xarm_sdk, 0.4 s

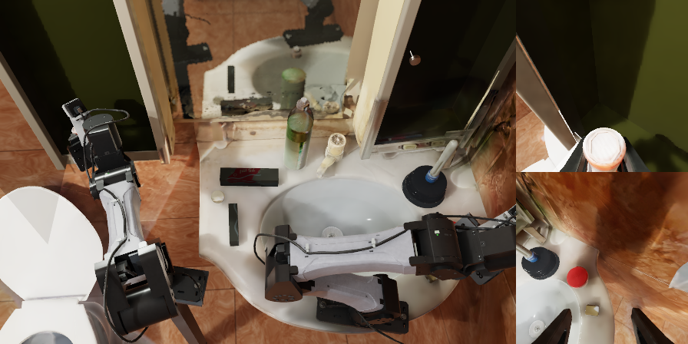R 97 -406 251, 50 -56 -67, -75 -67 0, 59. L 247 441 206, 57 73 -37, 76 -64 -9, 30. Camera -271 -38 1051, 49 8 -87, 15 -99 0
right.set_servo_cartesian([97.4, -405.6, 250.9, 179.9, -48.1, -48.1])
right.set_gripper_position(541)
left.set_servo_cartesian([246.7, 440.8, 206.5, -166.3, -67.5, 37.5])
left.set_gripper_position(274)

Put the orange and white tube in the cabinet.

right.set_servo_cartesian([97.6, -405.7, 251.1, 179.8, -48.2, -48.1])
right.set_gripper_position(537)
left.set_servo_cartesian([288.3, 484.9, 218.6, -160.1, -68.9, 30.5])
left.set_gripper_position(226)
